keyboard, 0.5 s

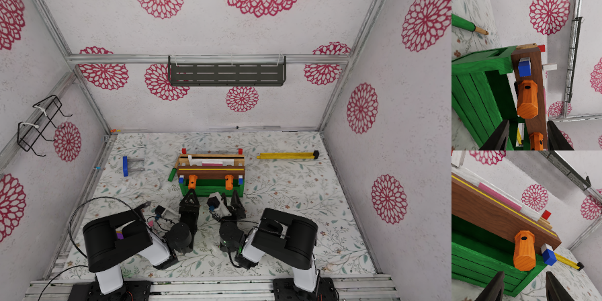R 7 742 405, 2 0 100, 85 -53 -2, 45. L -132 741 405, 3 0 100, 16 -99 -1, 43. Camera 881, -1 77 64, 100 1 0

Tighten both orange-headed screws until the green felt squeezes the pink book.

R> a4 f4 w22 k1 q1 l3 x1 L> d2 f5 w24 k1
